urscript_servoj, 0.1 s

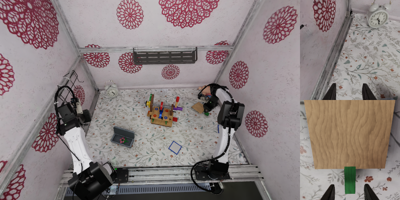R joints -14 134 114 -70 -1 -47, 441 -409 52, 2 1 -100, 55 -84 0, 36. L joints 34 66 63 -39 14 13, 299 461 262, 74 20 -64, 26 -97 0, 34. Camera -133 65 891, 64 -1 -77, -3 -100 -1
servoj([-0.2370, 2.3377, 1.9814, -1.2190, -0.0139, -0.8153]) # right
rq_move(161) # right
servoj([0.5971, 1.1540, 1.1018, -0.6863, 0.2447, 0.2235]) # left
rq_move(166) # left

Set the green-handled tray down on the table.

servoj([-0.2317, 2.3563, 1.9546, -1.1696, -0.0156, -0.8184]) # right
rq_move(163) # right
